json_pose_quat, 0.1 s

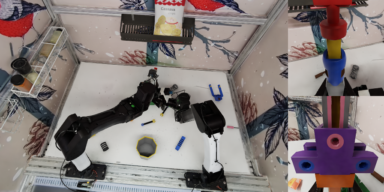R 415 -8 116, 27 96 1, 96 -27 0, 34. L 415 -6 267, 93 -25 -27, -26 -97 -1, 18. Camera -92 14 935, 53 3 -85, 8 -100 1
{"right": {"position": [0.415, -0.008, 0.116], "rotation": [0.431, -0.559, -0.425, -0.566], "gripper": 0.034}, "left": {"position": [0.415, -0.006, 0.267], "rotation": [0.074, 0.790, -0.108, 0.599], "gripper": 0.018}}

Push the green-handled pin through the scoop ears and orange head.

{"right": {"position": [0.412, -0.021, 0.116], "rotation": [0.432, -0.559, -0.425, -0.566]}, "left": {"position": [0.414, -0.005, 0.279], "rotation": [0.075, 0.788, -0.106, 0.601], "gripper": 0.000}}
